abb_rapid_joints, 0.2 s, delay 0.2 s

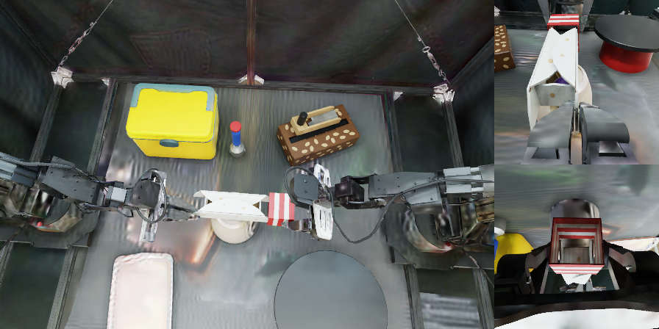R joints -1 -19 49 8 14 -7, 1 -100 142, -3 70 -72, -100 1 4, 59. L joints -4 -15 67 -6 -28 3, -20 103 136, -3 -91 -40, -100 2 4, 3. Camera -189 -24 871, 37 2 -93, 6 -100 0
T_ROB_R: MoveAbsJ [-1.2,-19.0,48.9,7.8,14.5,-7.0], vmax, fine, tool0;
T_ROB_R: g_MoveTo 58.7;
T_ROB_L: MoveAbsJ [-4.1,-15.1,66.5,-6.5,-28.0,2.8], vmax, fine, tool0;
T_ROB_L: g_MoveTo 2.8;

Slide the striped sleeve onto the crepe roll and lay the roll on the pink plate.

T_ROB_R: MoveAbsJ [-1.1,-17.4,46.5,4.9,14.3,-4.8], vmax, fine, tool0;
T_ROB_R: g_MoveTo 48.3;
T_ROB_L: g_MoveTo 0.0;
